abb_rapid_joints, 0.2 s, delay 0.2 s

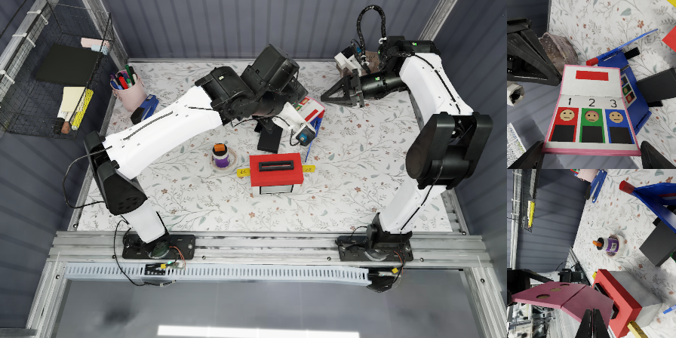R joints 1 101 94 -80 -65 -14, 330 -152 257, 3 91 -41, 30 -40 -86, 0. L joints -56 95 102 -53 -9 92, 272 -51 294, 52 -49 -70, -36 62 -70, 77. Camera -196 23 840, 47 2 -88, 1 -100 -1
T_ROB_R: MoveAbsJ [0.6,101.1,94.0,-79.5,-64.9,-14.4], vmax, fine, tool0;
T_ROB_R: g_MoveTo 0.0;
T_ROB_L: MoveAbsJ [-56.2,94.7,101.8,-52.5,-8.8,92.4], vmax, fine, tool0;
T_ROB_L: g_MoveTo 76.9;

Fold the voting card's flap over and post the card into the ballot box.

T_ROB_R: MoveAbsJ [0.6,101.2,92.4,-79.1,-63.4,-14.7], vmax, fine, tool0;
T_ROB_L: MoveAbsJ [-56.4,93.8,100.5,-52.0,-8.1,92.2], vmax, fine, tool0;
T_ROB_L: g_MoveTo 36.2;
